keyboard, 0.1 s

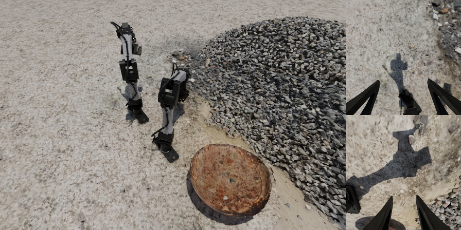R 51 966 973, -2 100 1, 71 0 71, 44. L -280 771 1251, 3 88 48, 100 0 -6, 92. Camera 1087, 0 75 66, 100 0 0

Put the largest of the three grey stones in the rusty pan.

R> a7 f2 w13 q3
